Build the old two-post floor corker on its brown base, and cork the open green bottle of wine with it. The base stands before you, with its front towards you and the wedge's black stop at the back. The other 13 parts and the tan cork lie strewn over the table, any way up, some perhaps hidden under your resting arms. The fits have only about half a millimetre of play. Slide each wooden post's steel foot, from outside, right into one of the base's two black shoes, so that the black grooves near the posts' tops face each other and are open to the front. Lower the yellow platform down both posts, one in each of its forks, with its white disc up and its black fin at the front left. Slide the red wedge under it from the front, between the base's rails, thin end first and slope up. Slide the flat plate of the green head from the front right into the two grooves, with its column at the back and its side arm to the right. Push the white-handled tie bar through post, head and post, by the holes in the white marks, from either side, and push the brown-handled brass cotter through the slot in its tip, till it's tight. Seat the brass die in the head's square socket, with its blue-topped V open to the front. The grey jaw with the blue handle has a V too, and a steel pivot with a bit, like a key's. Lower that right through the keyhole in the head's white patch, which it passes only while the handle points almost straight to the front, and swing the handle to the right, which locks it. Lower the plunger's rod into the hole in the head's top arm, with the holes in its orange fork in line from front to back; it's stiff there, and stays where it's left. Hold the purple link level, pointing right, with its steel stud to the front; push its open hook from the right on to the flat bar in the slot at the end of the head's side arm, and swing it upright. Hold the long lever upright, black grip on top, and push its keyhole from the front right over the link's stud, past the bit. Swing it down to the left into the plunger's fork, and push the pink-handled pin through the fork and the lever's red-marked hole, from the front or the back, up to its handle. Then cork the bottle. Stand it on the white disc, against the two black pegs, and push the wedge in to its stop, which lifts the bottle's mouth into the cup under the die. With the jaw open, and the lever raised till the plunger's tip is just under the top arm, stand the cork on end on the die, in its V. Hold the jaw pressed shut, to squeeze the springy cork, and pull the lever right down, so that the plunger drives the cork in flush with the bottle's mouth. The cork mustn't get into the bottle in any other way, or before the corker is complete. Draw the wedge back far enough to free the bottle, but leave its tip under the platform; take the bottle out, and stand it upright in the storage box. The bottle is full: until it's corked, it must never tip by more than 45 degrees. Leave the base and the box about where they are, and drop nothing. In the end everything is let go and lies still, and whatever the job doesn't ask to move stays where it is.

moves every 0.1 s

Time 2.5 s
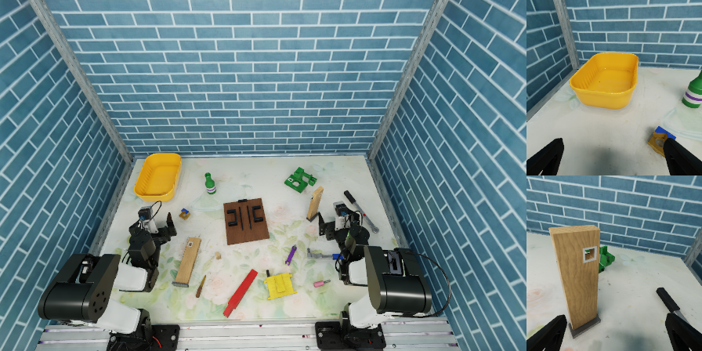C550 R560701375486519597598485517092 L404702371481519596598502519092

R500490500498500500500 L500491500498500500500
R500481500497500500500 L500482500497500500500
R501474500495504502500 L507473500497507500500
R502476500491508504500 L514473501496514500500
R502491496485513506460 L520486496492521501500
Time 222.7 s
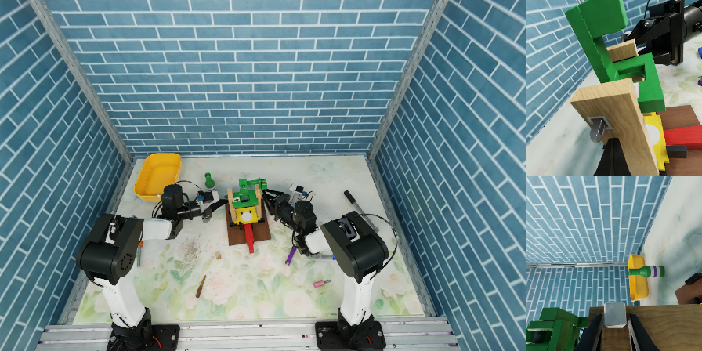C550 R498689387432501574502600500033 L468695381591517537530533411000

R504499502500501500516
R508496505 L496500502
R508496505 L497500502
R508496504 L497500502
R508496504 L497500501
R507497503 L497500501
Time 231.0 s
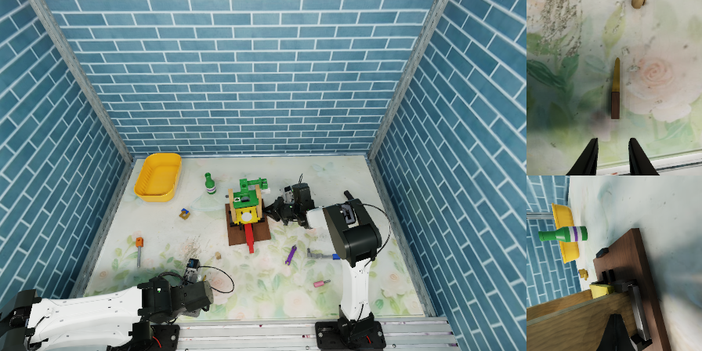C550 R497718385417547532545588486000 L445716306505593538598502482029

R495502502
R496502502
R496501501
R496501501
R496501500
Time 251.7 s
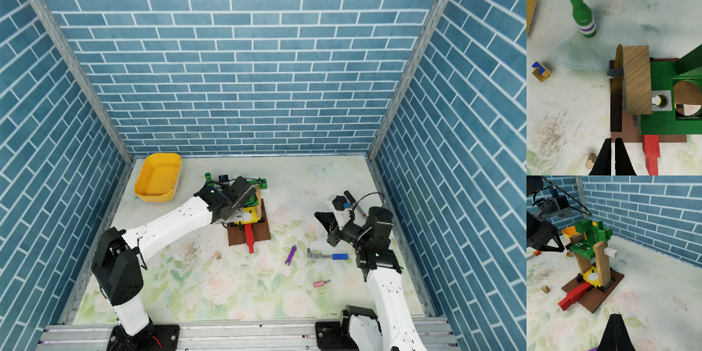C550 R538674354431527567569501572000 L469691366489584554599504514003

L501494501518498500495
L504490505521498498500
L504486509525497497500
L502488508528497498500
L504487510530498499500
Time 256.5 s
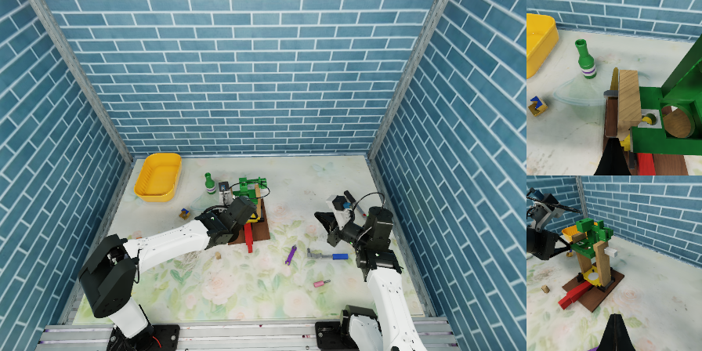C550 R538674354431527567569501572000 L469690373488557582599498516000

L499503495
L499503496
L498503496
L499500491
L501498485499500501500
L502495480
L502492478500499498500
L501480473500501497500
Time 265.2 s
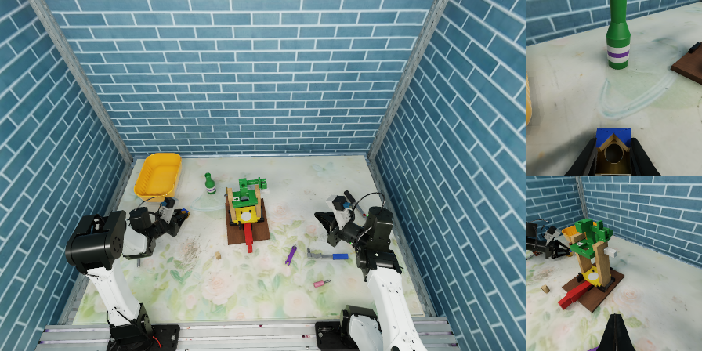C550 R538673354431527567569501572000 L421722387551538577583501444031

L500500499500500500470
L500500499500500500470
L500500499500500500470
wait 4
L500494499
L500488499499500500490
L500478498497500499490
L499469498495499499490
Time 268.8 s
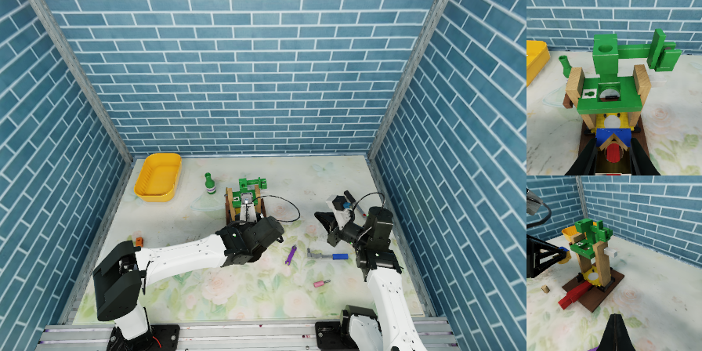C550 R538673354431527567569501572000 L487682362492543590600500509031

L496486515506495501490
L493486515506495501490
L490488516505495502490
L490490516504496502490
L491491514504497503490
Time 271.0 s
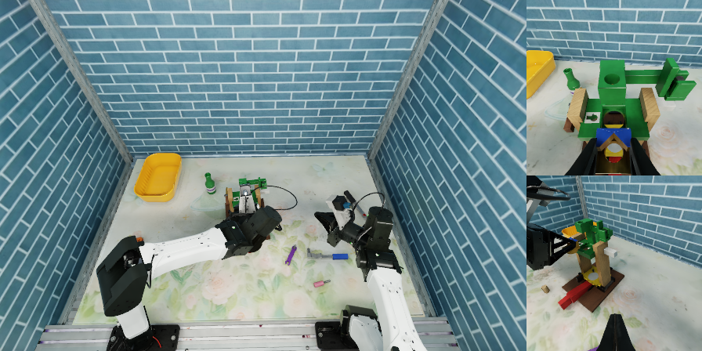C550 R538673354431527567569501572000 L485679370487538592599501514030

L500499508
L500500509
L501503510
L502505511
L503506512498503500490
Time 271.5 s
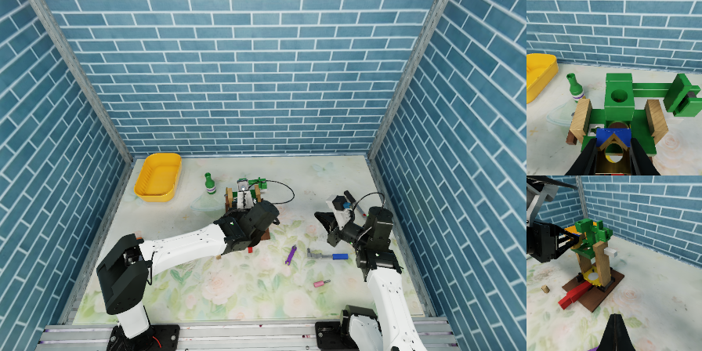C550 R538673354431527567569501572000 L483678373485537592599501516030

L504506511498503500490
L506505509498504499490
L507506508498503499490
L506506508498503499490
L505507508498503499490
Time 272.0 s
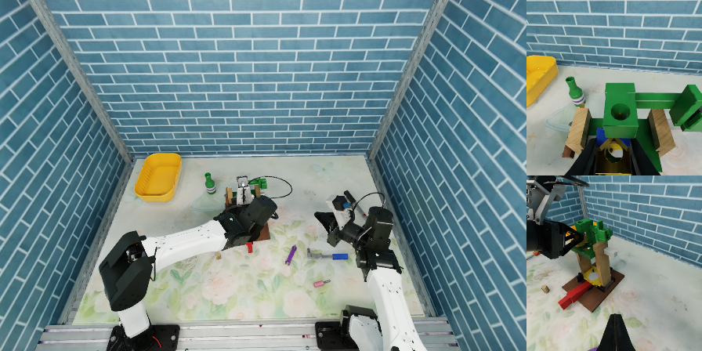C550 R538673354431527567569501572000 L482678377484537592599502516030

L505506505498503499490
L506506503498503499490
L506505501498503498490
L506505501499503498490
L506504501499503498490
L506504501499503498490
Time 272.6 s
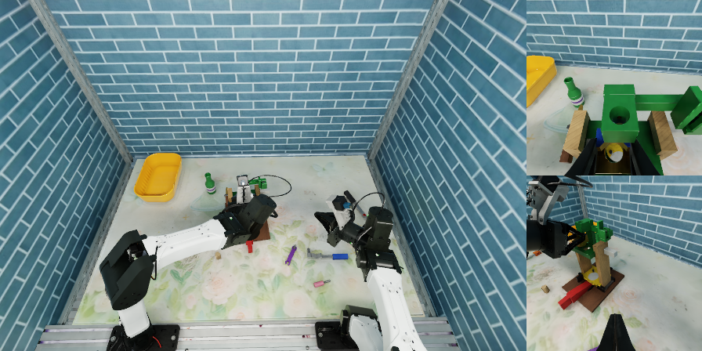C550 R538673354431527567569501572000 L482679378485537592599501515030

L504505501
L503505500
L501505499
L500505499
L499505499
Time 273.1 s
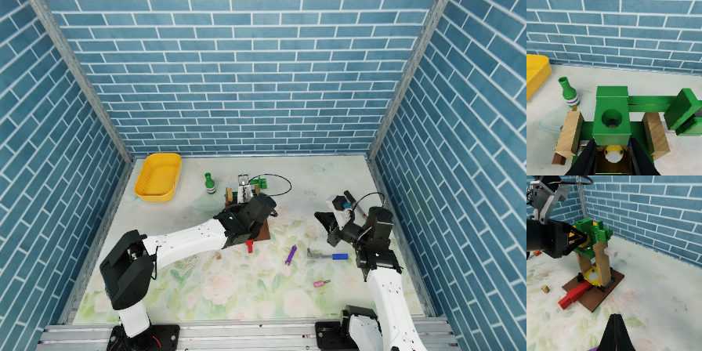C550 R538673354431527567569501572000 L484679379488538592599499513030

L499504499
L499503499
L499502499
L499501499
hold
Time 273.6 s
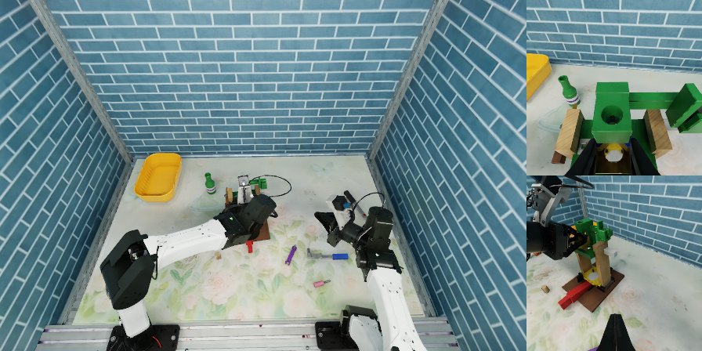C550 R538673354431527567569501572000 L483680378488538592599500513030

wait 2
L499500502
L499501505
L499501507
L499501509
L500501508
L502500506
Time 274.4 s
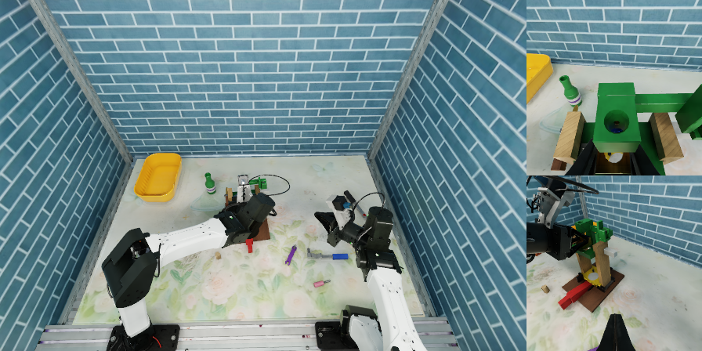C550 R538673354431527567569501572000 L482681380486539591599502514030

L502502504
L502504503
L501504502
L501503502
L501502502
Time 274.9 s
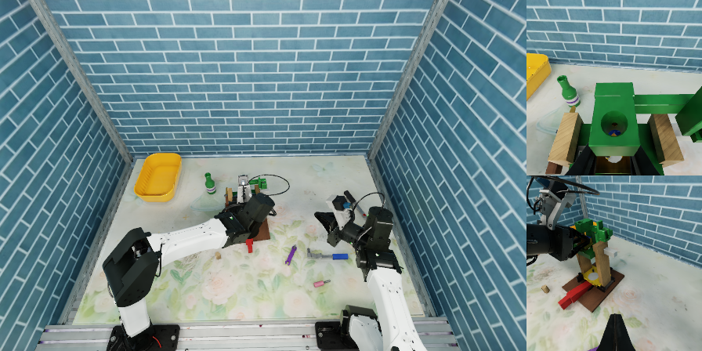C550 R538673354431527567569501572000 L483682381487538592599501514030

L501501501
L501501501
hold
hold
L501500502
hold
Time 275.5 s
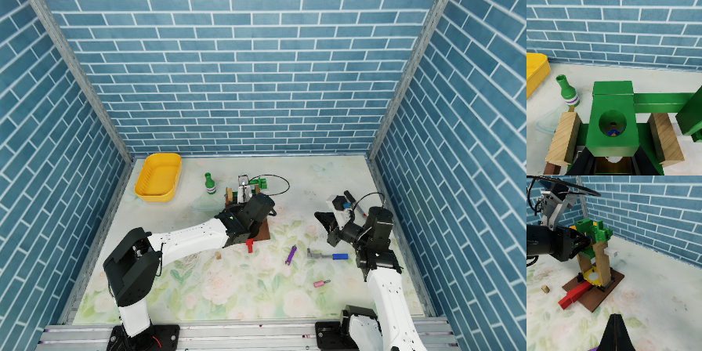C550 R538673354431527567569501572000 L483682381487538591599501513030

hold
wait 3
L501500500
L501501500
L501503500
L500505500
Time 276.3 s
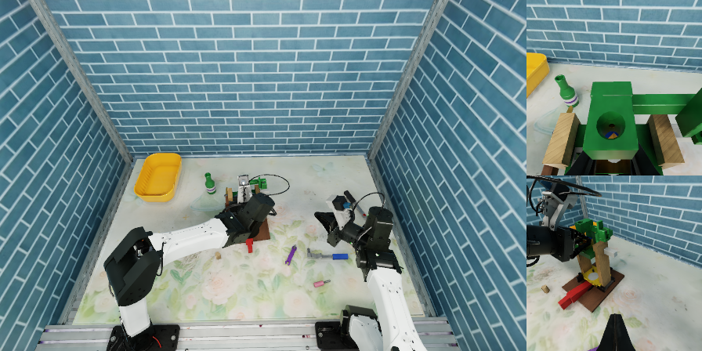C550 R538673354431527567569501572000 L483683381488538592599500513030

L500505499
L500504499
L499504499
L499504499
L499504499
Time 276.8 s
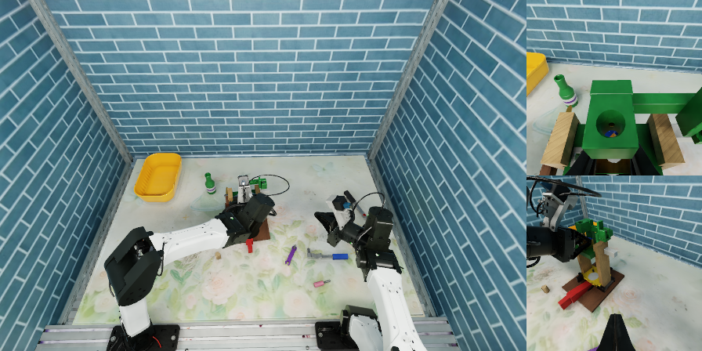C550 R538673354431527567569501572000 L483683381488538592599500513030

L499504499
L499503499
L500503499
L500502499
L500502499
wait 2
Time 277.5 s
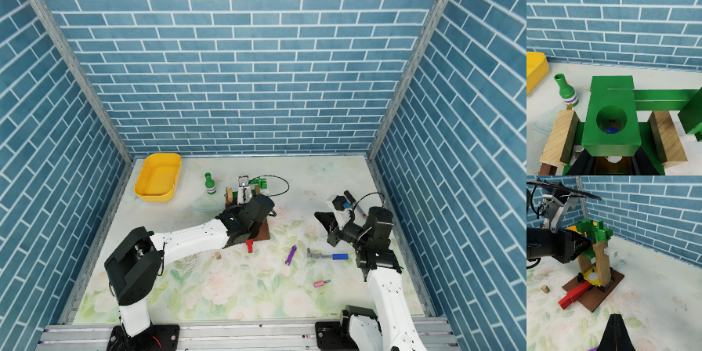C550 R538673354431527567569501572000 L483684381487538592599500513030

hold
hold
L500498500
L500498500
L500498500
L500500500
L500502500
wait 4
L500501500500500500526
L500501500500500500526
L500501500500500500523
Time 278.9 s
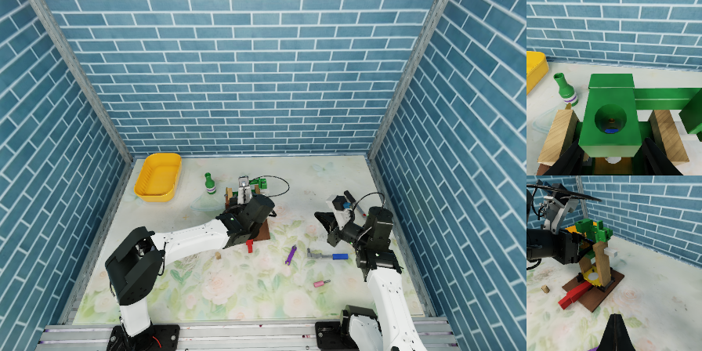C550 R538673354431527567569501572000 L483684381488538592599500513054

hold
hold
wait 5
R503504502493505503500 L500500496
R506509503487509505500 L500498492
R509513504481513507500 L500496490
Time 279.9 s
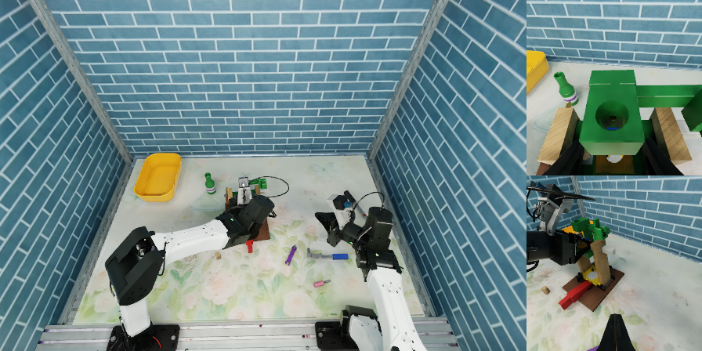C550 R539675354433529568572507569000 L483685381487538592599501513055

R511514504478516509500 L500493488
R512514504477517509537 L500490483
R512515503476518509537 L500487479
R513516502476518509523 L500478471499500501500
R513517501476519510500 L499469465
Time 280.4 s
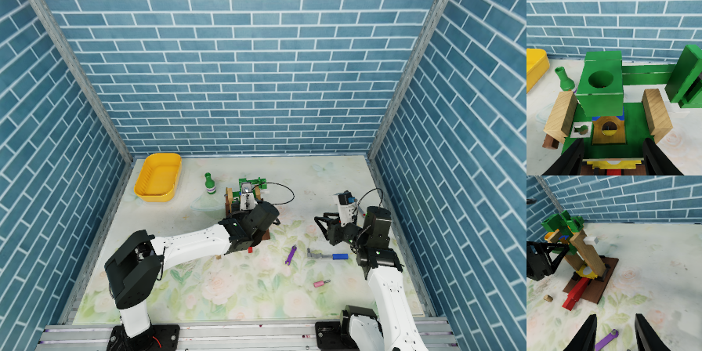C550 R543679355442541571582530549036 L485685374488540591599503512055

R510513501482514507500 L497469474
R510513500482514507500 L487463480500506497500
R510512500481515507500 L478461484499512496500
R511513498479517508500 L469466485498519497500
R512515497478519508500 L471470489498524496500
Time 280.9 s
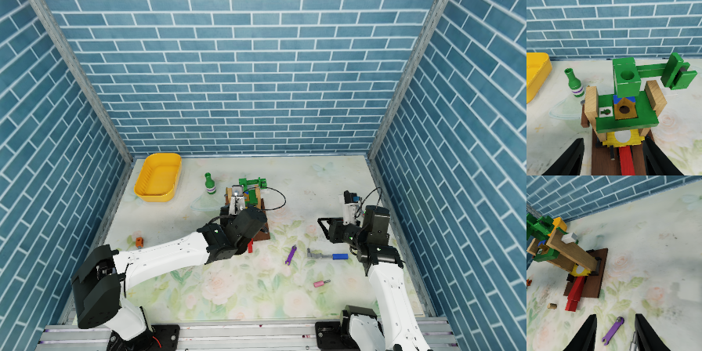C550 R546684355450552570585546526036 L478676365498542591600502501055

R513516496478520508500 L474481493498527497500
R514517495478520507500 L478487493499530498500
R514516495478520507500 L478490493500530498500
R514515494478520507500 L476488491502531496500
R511511495484515505500 L489485493504524496500
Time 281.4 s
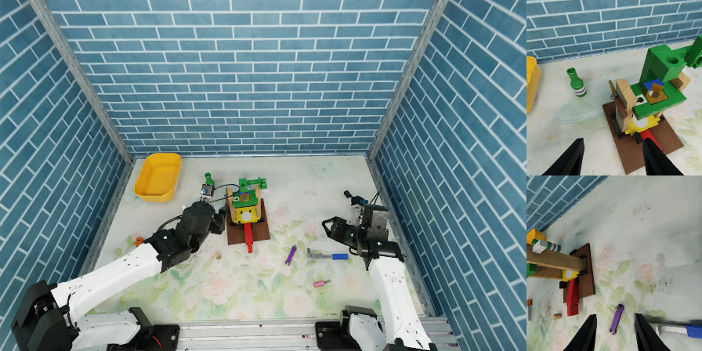C550 R550689353460565565582557494036 L460676363521547586597500476055

R511512494484516505500 L491485491505524496500
R512513493483517505500 L490486490506525496500
R514513493480520505500 L480490488506525496500
R515513492479521505500 L476486488508525495500
R515513490479521505500 L483484485509526495500
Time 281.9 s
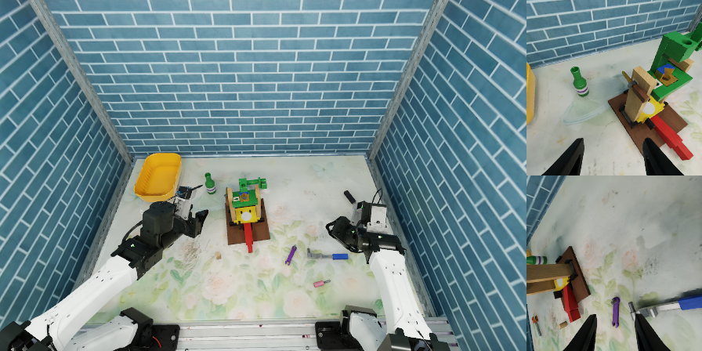C550 R554693351467575557574558466036 L447677362538545581591497459055

R515515489479522505500 L486485484509527495500
R515515488478522506500 L486486483510525496500
R515515488478522506500 L484487483510523496500
R516514488478522506500 L484489482511522496500
R515513488478521505500 L483490481511522496500
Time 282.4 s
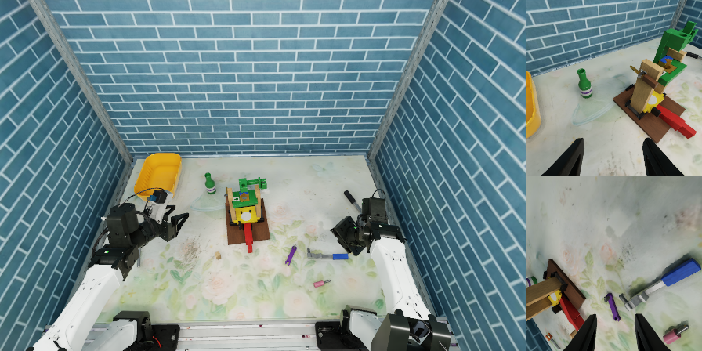C550 R557697349472586544558551436036 L433677359552538576583496445055

R514513488478521506500 L483488479512521495500
R514513488478521506500 L483485477513521495500
R514514488478521506500 L495486480510518496500
R513514487478521506500 L507489483507516497500
R512513487477521506500 L514490487505513498500
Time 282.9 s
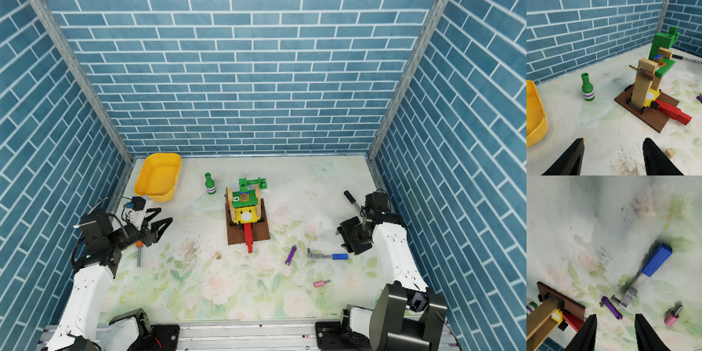C550 R562702347473592528536537414036 L424675356562530573577498436055

R512513486477521506500 L512490490504510498500
R512513487477520506500 L509491493504507498500
R511514486477520505500 L508491494503506498500
R510515486477519505500 L506492496503504499500
R508516486477519505500 L503494497503503500500
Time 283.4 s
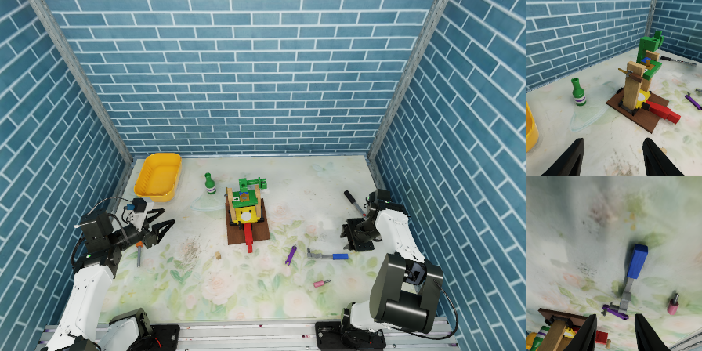C550 R566707347471595513512518402036 L427674354567527569572497431055

R505518487482514503500 L501495498
R501518488486510502500 L500496499
R498517488490506500500 L500497500
R498518488492504500500 L500498501
R498518488492503500500
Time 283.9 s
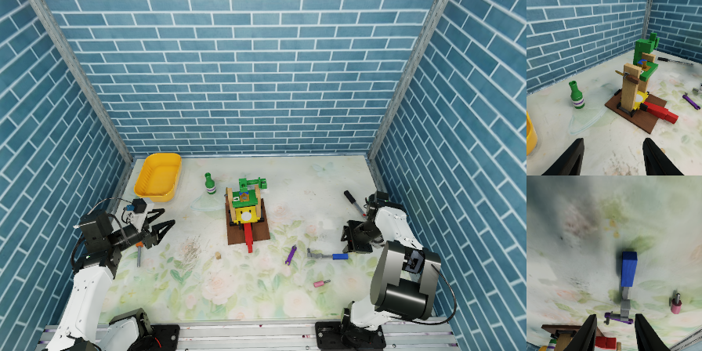C550 R567712346469595508501509400036 L427673353568526568571499429055

R498517489493502500500 L499499501
R497516490493502500500 L498498501
R497516489493501500500 L499498501
R496515489493501500500
R497512489493501500500
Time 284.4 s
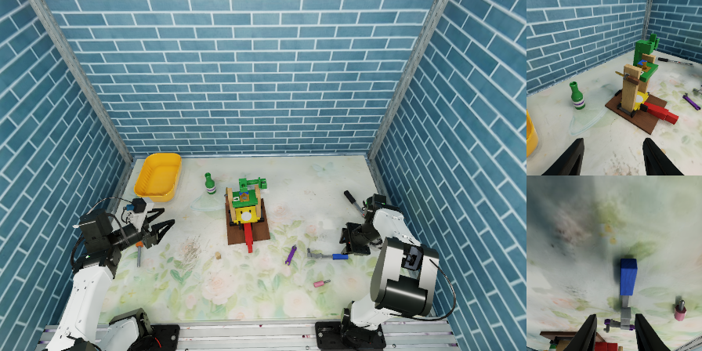C550 R566715346469595507500507400036 L427673353568526568571499429055

R498509489493500500500
R498507489493500500500
R498507489493500500500
R498506489494500499500
R498506489494500499500
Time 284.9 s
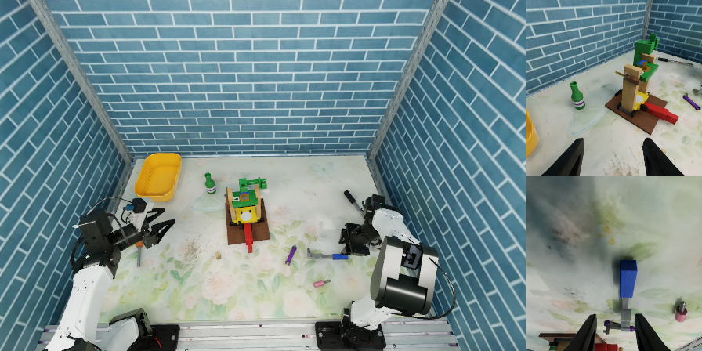C550 R566716346469595506500506400036 L427673353568526568571499430055

R499505489494500500500
R500504491495500500500
R500502493496500500500
R500501495
R500500497
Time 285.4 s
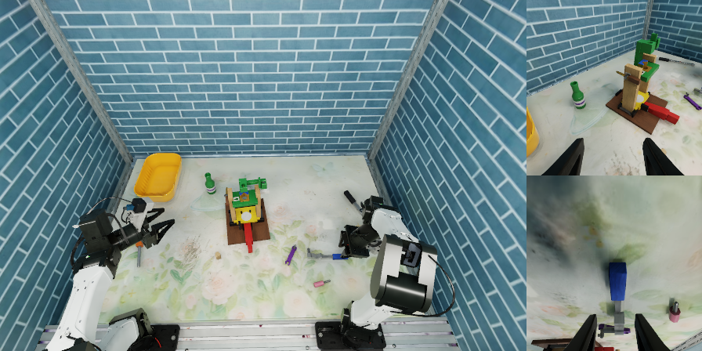C550 R566717344469595502500502400036 L427673353568526569571499430055

hold
hold
hold
hold
R499508503502501500500
R497514505
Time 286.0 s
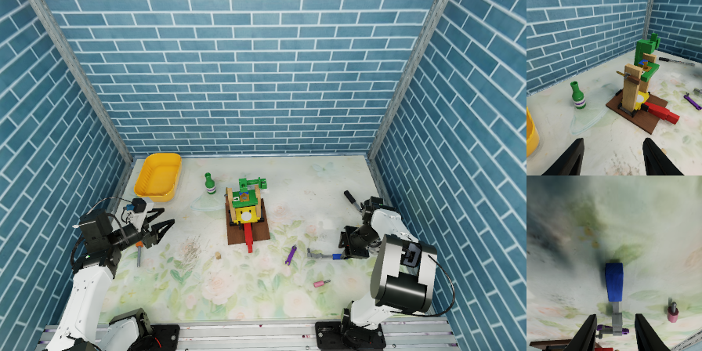C550 R566718343469595501499501400036 L427673353568526569571499430055

R497517506503501499500
R496515508503500499500
R497512509504500499500
R498511508503500499500
R498510506
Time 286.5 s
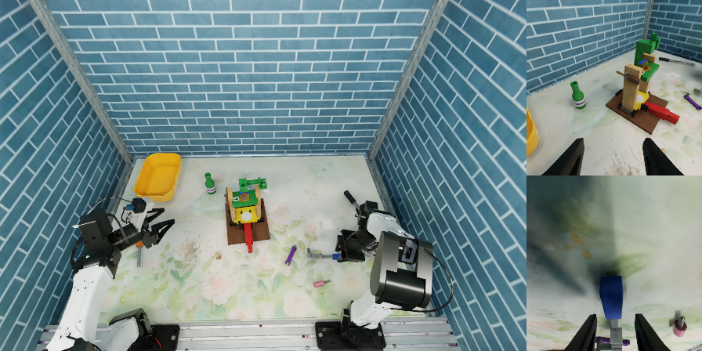C550 R564724343469595501499501400036 L427673353568526569571499430055

R498507506
R498507504
R498508504502500500500
R498508502
R498506504
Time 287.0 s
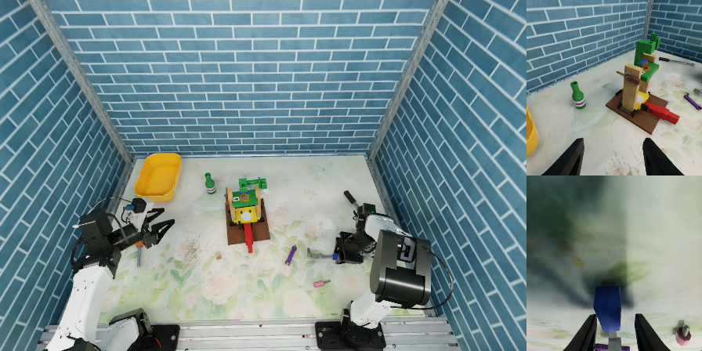C550 R563726342469595501499500400036 L427673353568526569571499430055

R498503505
R499502505
R499501504
R499501504
R499501504
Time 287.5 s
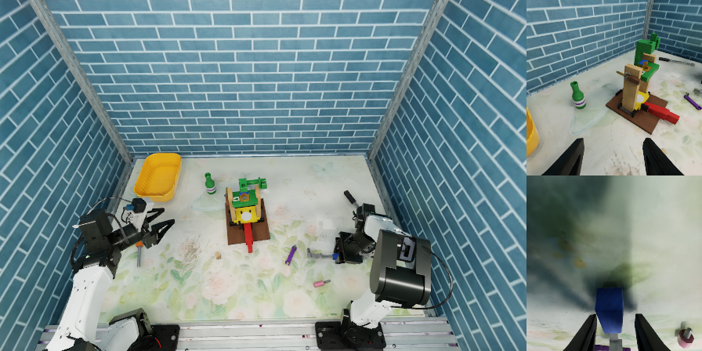C550 R563727343470595501499501400036 L427673353568526569571499430055

R499501503
R499501502
hold
R499500501499500501463
R500500500499500501464
